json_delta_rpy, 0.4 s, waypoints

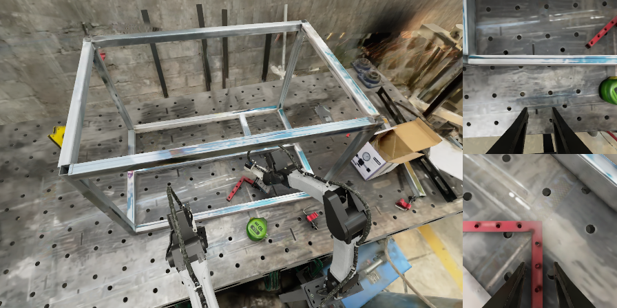R 463 -92 26, 38 32 -87, 64 -77 0, 41. L 287 226 148, 41 -4 -91, -8 -100 0, 36. Camera 58 188 954, 52 -20 -83, -31 -95 3

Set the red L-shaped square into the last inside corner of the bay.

{"right": {"position": {"x": -6.1, "y": -0.3, "z": -6.9}, "rotation": {"roll": -0.3, "pitch": 1.0, "yaw": -0.4}}, "left": {"position": {"x": 0.0, "y": -0.1, "z": 0.2}}}
